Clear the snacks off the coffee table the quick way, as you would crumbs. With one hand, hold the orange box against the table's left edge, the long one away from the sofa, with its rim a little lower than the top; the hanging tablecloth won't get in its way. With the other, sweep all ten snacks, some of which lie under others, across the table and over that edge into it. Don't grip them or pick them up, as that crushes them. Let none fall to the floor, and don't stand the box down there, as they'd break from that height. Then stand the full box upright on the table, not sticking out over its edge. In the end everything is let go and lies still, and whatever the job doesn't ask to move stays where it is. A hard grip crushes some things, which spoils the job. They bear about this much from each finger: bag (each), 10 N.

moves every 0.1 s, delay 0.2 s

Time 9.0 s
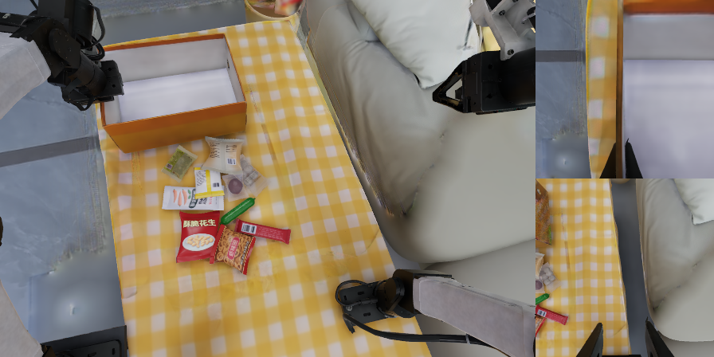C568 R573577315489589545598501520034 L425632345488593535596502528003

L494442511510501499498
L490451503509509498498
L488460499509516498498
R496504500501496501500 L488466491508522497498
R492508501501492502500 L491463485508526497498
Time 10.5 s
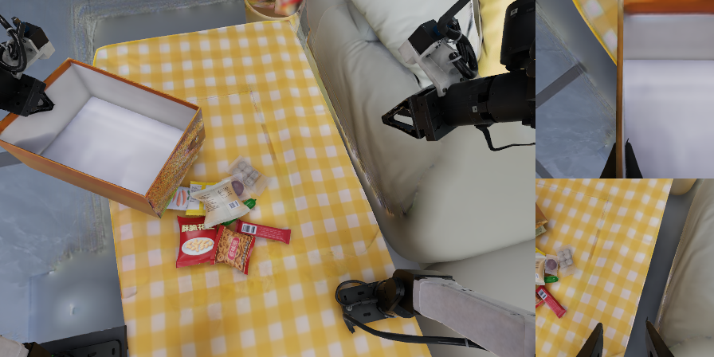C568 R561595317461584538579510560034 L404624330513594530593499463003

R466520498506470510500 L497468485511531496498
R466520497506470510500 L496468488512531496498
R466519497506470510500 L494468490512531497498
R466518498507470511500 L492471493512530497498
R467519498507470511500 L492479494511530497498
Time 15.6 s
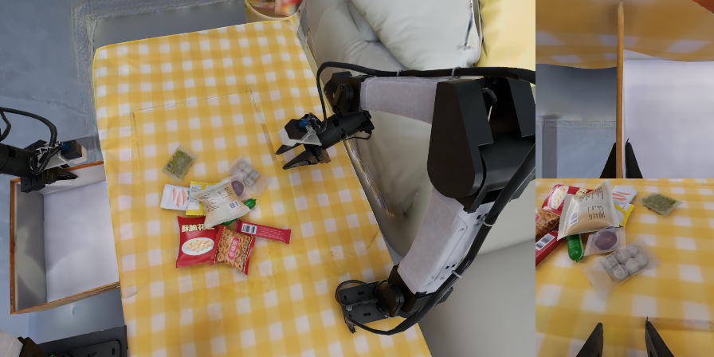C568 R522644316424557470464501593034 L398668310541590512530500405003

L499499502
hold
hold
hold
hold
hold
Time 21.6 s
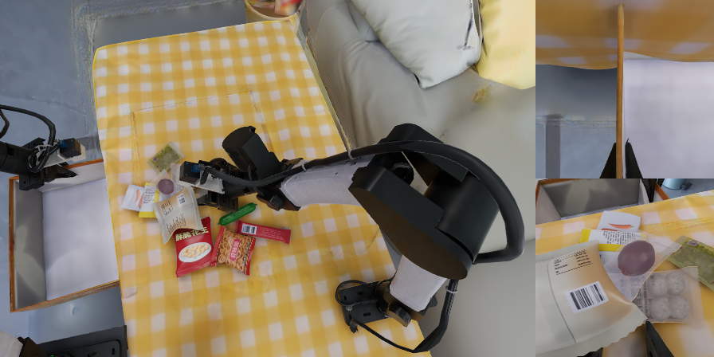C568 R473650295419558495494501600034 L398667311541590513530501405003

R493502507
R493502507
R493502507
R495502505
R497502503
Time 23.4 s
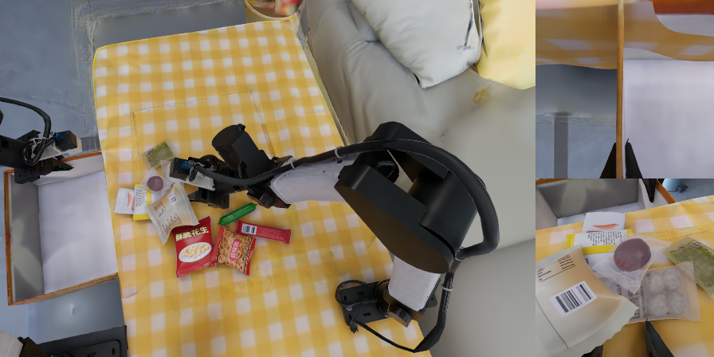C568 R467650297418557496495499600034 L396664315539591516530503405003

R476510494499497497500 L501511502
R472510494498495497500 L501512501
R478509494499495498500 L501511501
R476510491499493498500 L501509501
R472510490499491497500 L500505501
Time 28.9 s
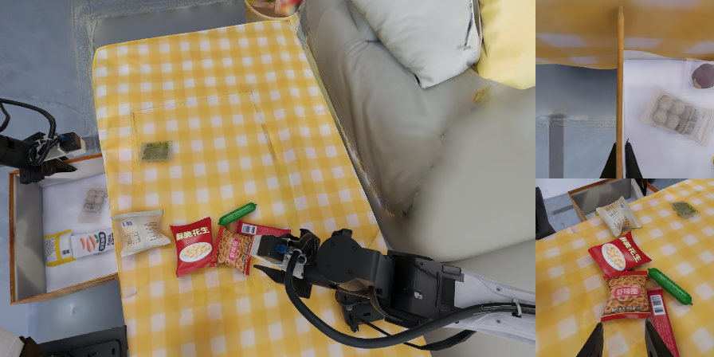C568 R510628261422559520524499597034 L397667315540591513530501405003

R514508499500504500500
R513508498500503500500
R513508498500503500500
R513508498
R510507499
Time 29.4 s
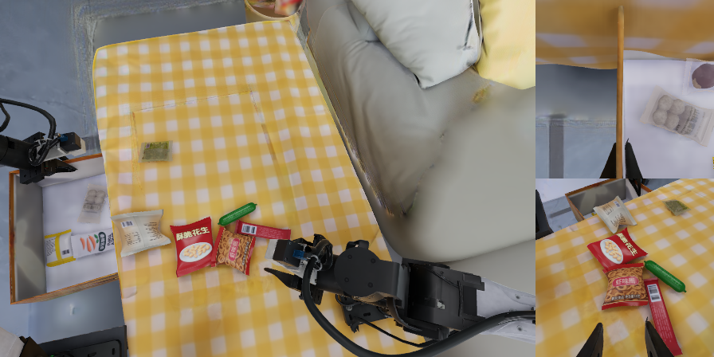C568 R514628260422558523528499596034 L397667315540591513530501405003

R506507500
R504508500
R504509500
R504509499
R504509499
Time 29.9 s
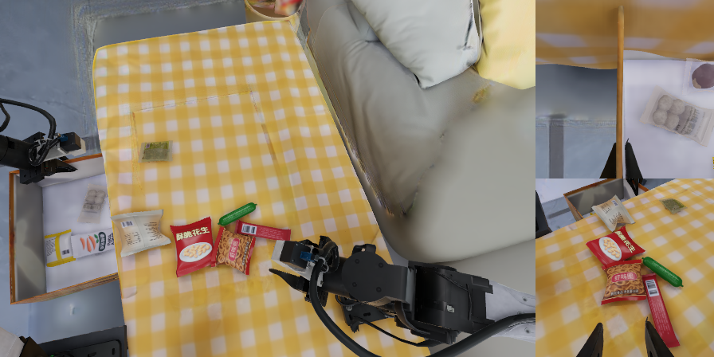C568 R516627260422557524529499596034 L397667315540591513530501405003

R503505500
R501502501
hold
hold
hold
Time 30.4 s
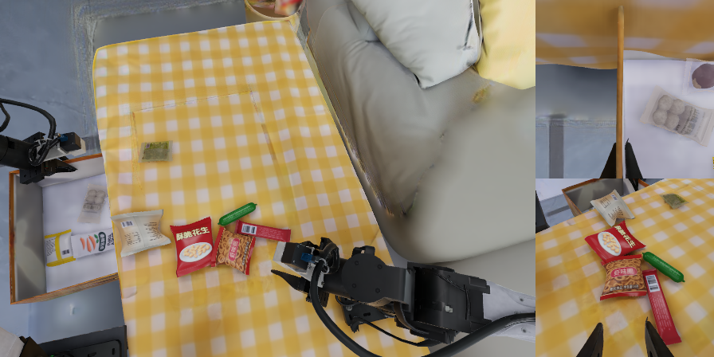C568 R517630260422558524529499596034 L397667315540591513530501405003

hold
R499508500499500497511 L497499497
R499518500498499493511 L494499494
R499534500496498487506 L497500491
R500544500495496483500 L501500487
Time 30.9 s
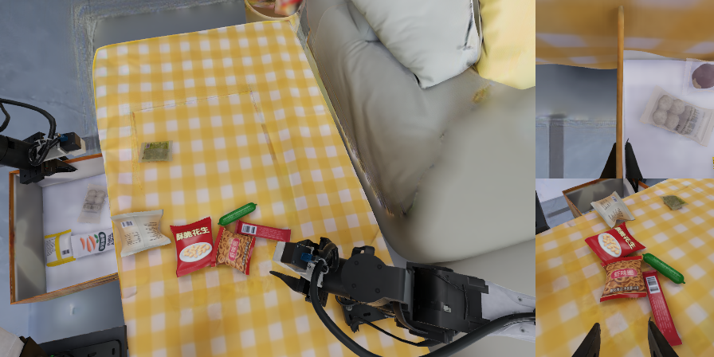C568 R516630260422558524529499596041 L397667315540591513530501405003

R501538499495496485500 L501500485
R497532498496495489500 L503497489
R491526498497495493500 L504494494
R489525499498495494500 L502494495
R489522500498496496500 L501495496
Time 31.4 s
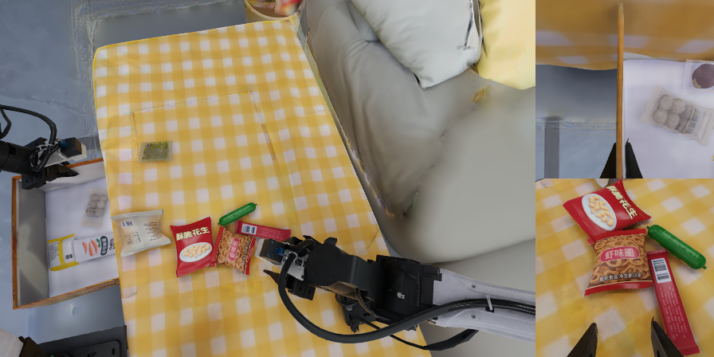C568 R515644261433571521529499596044 L398669312542590513530500405003

R480514503500497503500 L501495496
R471508505502497510500 L501495496
R468509506502497510500 L501495496
R469512506501497508500 L501495496
R480510503500497503500 L501496497
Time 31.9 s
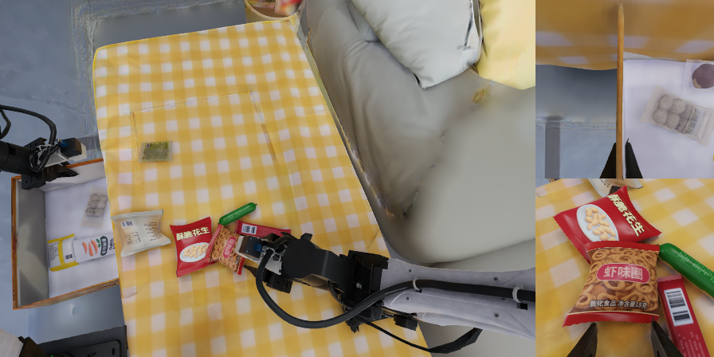C568 R504649264427565522528499596044 L398668312542590514530501405003

R474506504500498501500 L500498498
R467506507500498500500 L500499498
R472506506
R471506506
R467506507500498498500
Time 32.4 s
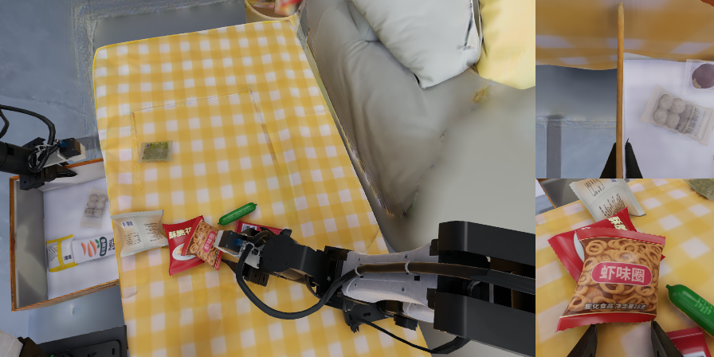C568 R492650267421558523527499596044 L398667312541590514530501405003

R472506505500498498500
R471507505499498497500
R466507507499498497500
R471507506499498498500
R470508506
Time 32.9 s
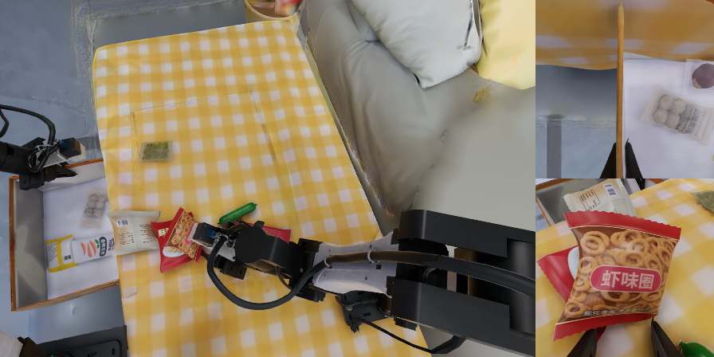C568 R481650270421557523527499596044 L398667312541590514530501405003

R466508507499498497500
R472508505499498497500
R471508505499498498500
R466509507499498498500
R471509505499498498500
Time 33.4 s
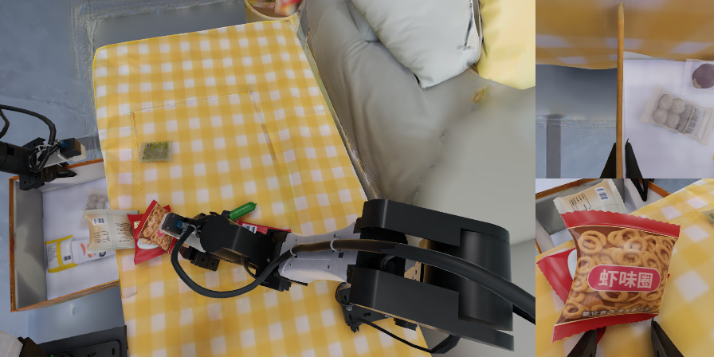C568 R468650274421557523527499596044 L398667312540591514530501405003

R470509505499498497500
R466509507499498497500
R472509506
R471510506
R466510507499498497500
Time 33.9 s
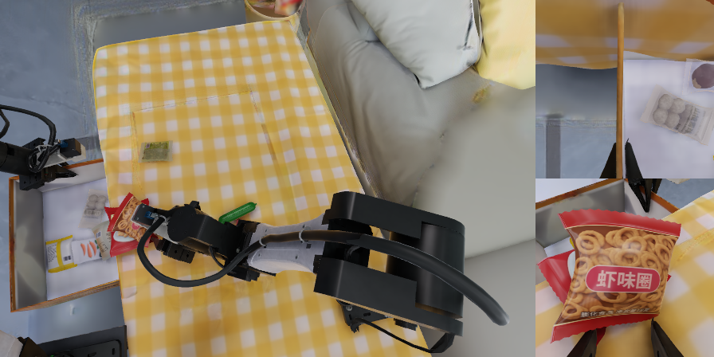C568 R456650277421557523527499596044 L398667311540591513530501405003

R471510505
R470510505
R466510507
R472509506
R474510505
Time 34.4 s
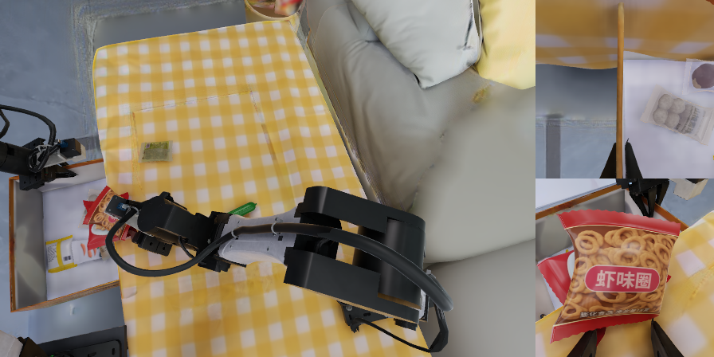C568 R444650280422558523527499596044 L398667311540591513530501405003

R471510505
R466509507
R467510507
R478495504
R488480501
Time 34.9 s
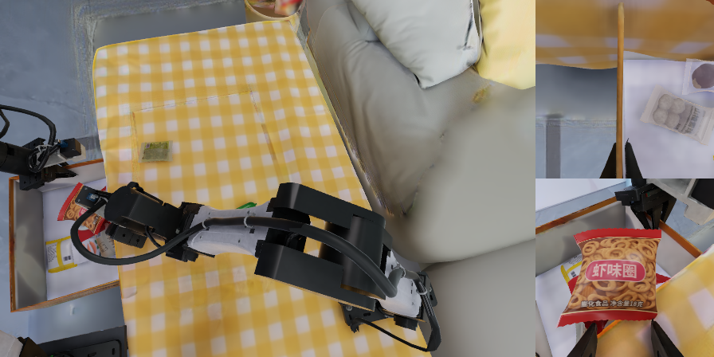C568 R432650284422558523528499596044 L398667311540591513530501405003

R492471500
R494456500
R495441501501498505500
R493428502502498507500
R490432502502498509500
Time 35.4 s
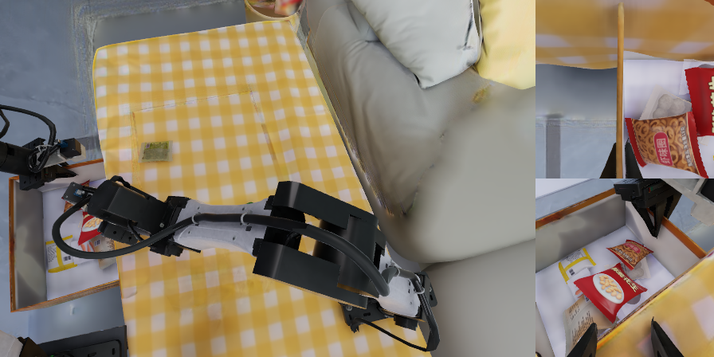C568 R431649284427565521527499596044 L398667311540591513530501405003

R499444511502495508500
R511459519502491506500
R521466527501487504500
R528477530501485503500
R529485525501483502500
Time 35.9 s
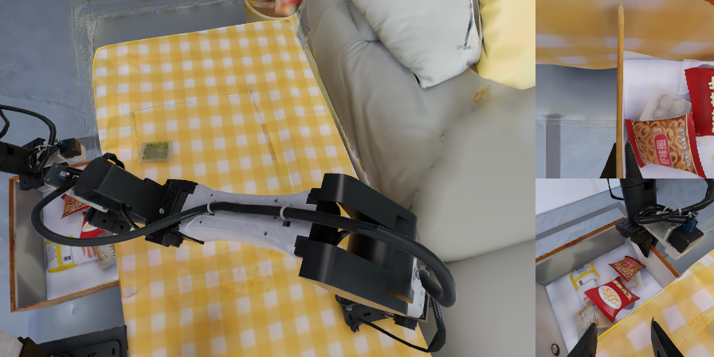C568 R433632288423561520525500597044 L398667311540591513530501405003

R529492520500481502500
R520492510500483502500
R520490511501483503500
R523489513501483503500
R527489518501482503500
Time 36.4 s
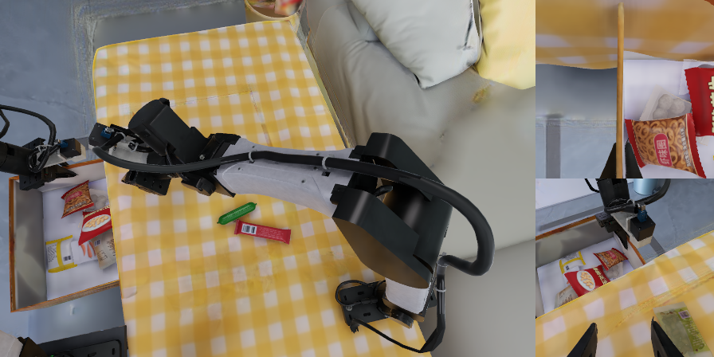C568 R445631302422562510513501599044 L398667311540591513530501405003

R521487515501485504500
R519485515502484505500
R519485516502483506500
R520483521503482507500
R513481522503485508500
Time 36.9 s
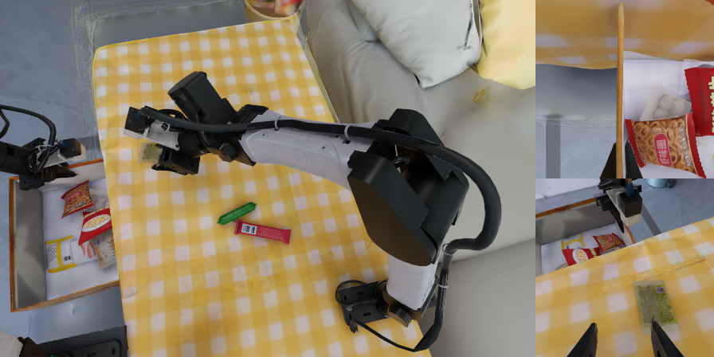C568 R457634310423564498500504600044 L398667311540591513530501405003

R510486518503485507500
R507493512502485506500
R507497511501487505500
R506496512501489505500
R504494511502490505500
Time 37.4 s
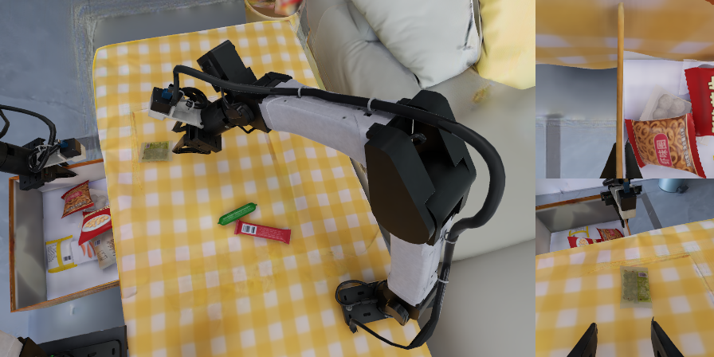C568 R465631319423562489488503599044 L398667311540591513530501405003

R502494509502491506500
R501495508501492505500
R501496507500493505500
R501496508500493505500
R502496508500494504500
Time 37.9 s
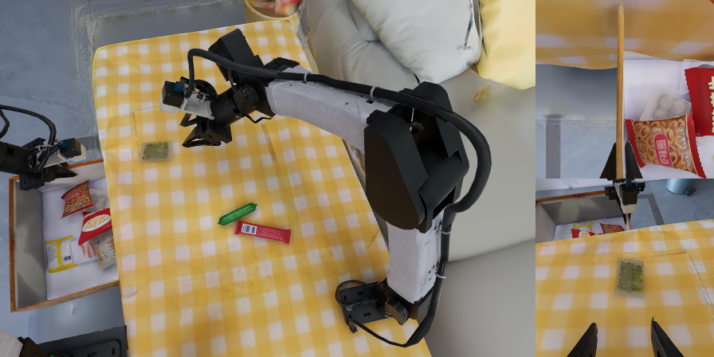C568 R469631322423562484481502598044 L398667311540591513530501405003

R500496507500495504500
R498495505500495505500
R497496503500496504500
R497496502499496504500
R497497502499497504500
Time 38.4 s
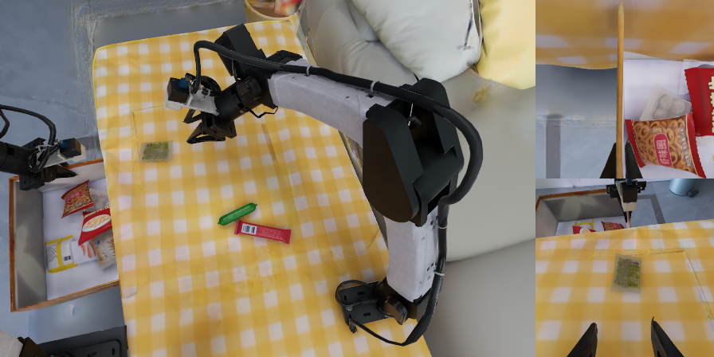C568 R471631324423561482478501597044 L398667311540591513530501405003

R496496503499497504500
R497497502499498503500
R498498501
hold
hold
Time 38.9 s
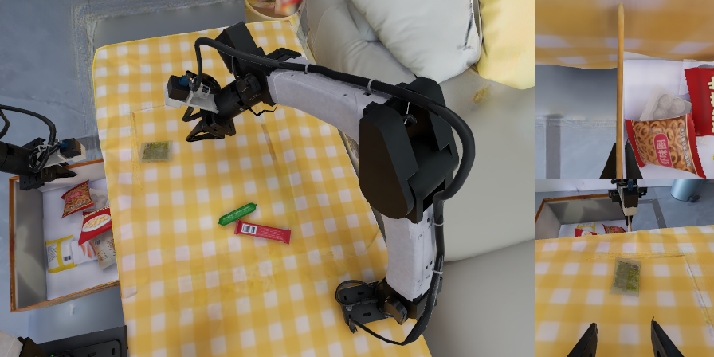C568 R470630325422559480475501597044 L398667311540591513530501405003

hold
hold
R501500501500500500479 L496500504
R500500501500500500479 L492500507
R500500500500500500490 L488500518
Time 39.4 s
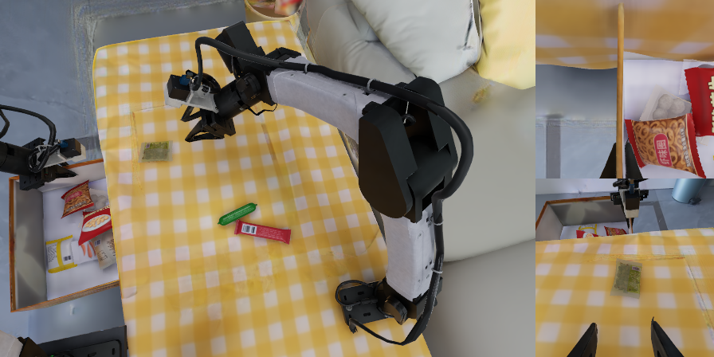C568 R470630324422558479475501597039 L398667311540591513530501405003

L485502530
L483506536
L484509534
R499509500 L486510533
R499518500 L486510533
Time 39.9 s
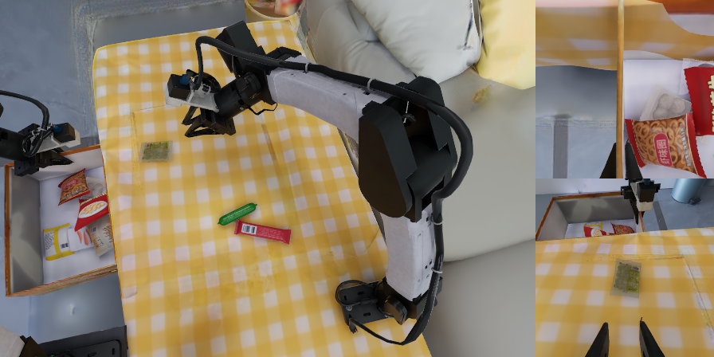C568 R470630325422558479475501597024 L395664320542590514530500405003

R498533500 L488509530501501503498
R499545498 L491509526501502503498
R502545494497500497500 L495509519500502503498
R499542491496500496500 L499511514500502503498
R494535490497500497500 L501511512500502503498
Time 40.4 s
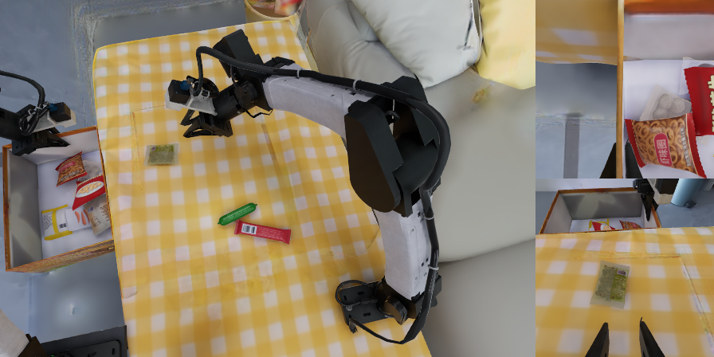C568 R468637327420557481475498597024 L390664331542590514532500405003

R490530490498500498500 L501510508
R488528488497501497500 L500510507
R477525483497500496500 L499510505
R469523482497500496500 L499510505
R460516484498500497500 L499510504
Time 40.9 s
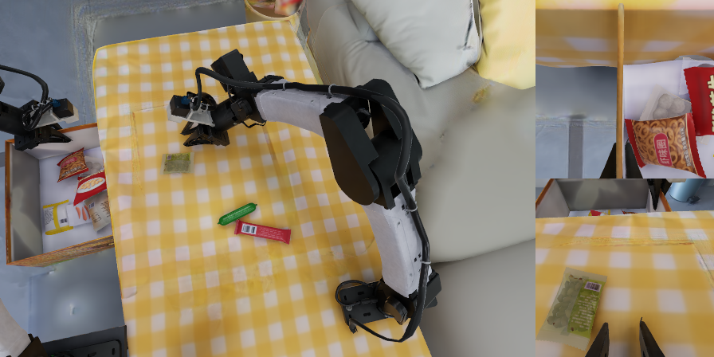C568 R465648327420557480474498597024 L391664333542590514530501405003

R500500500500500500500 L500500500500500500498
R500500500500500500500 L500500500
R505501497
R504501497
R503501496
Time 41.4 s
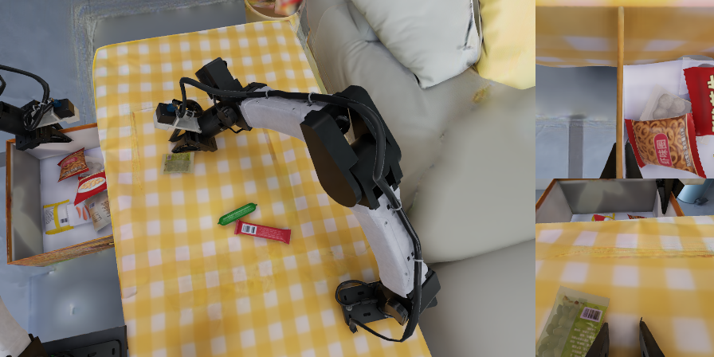C568 R459650325420556477472499596024 L391665333542590514530501405003

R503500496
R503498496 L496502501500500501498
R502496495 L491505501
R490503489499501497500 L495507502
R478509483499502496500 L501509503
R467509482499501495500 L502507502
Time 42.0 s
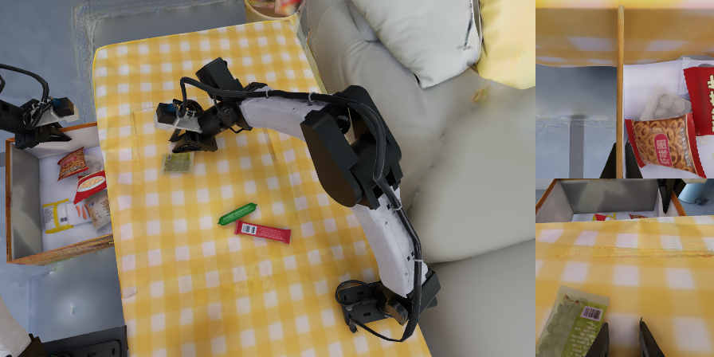C568 R459650325420556477472499596024 L391665334541590514530501405003

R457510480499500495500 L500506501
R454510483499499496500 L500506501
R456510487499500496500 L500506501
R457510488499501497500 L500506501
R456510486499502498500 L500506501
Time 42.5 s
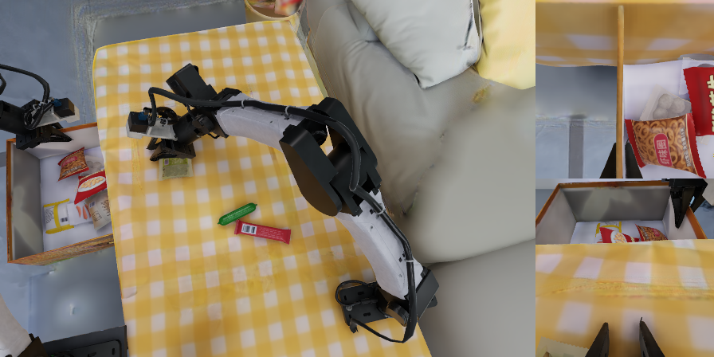C568 R445650318422557474468500595024 L391665334542590514530500405003

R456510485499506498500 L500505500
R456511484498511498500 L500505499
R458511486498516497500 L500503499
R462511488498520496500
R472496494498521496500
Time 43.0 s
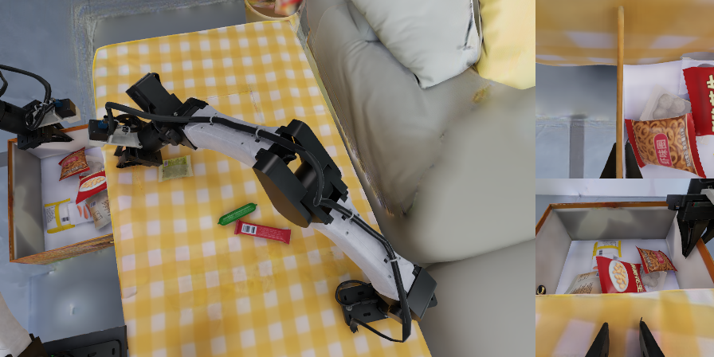C568 R428650313420555476470499595024 L390666334541590514530501405003

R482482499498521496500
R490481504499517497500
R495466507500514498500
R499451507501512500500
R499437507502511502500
